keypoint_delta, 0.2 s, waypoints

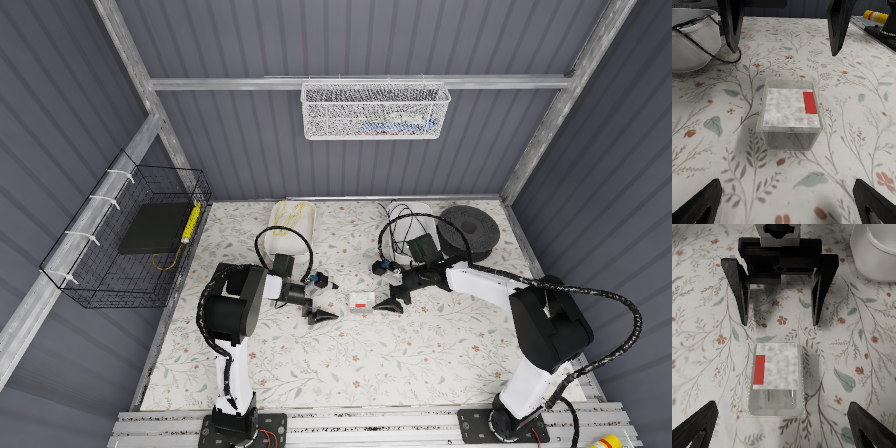R 113 814 428, -78 63 2, 3 0 100, 93. L -3 870 426, 94 35 -2, -1 -3 -100, 93. Camera 897, 0 77 64, 100 0 0

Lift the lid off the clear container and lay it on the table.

R496504500500500500500500500 L504502500500500500500500500
